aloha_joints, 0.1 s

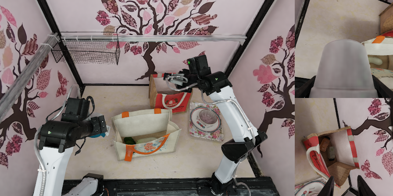R joints 25 103 127 -64 1 -62, 421 -106 375, 70 31 -65, 71 -18 68, 40. L joints -10 60 91 -89 -4 -22, 193 283 319, 53 -2 -85, 20 -97 15, 85. Camera -124 68 896, 64 -3 -77, -2 -100 2
[-0.176, 1.045, 1.582, -1.550, -0.061, -0.391, 0.88, 0.440, 1.806, 2.216, -1.116, 0.019, -1.081, 0.41]

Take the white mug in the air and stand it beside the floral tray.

[-0.242, 1.074, 1.642, -1.480, 0.006, -0.541, 0.78, 0.477, 1.698, 2.160, -1.182, -0.014, -1.100, 0.40]
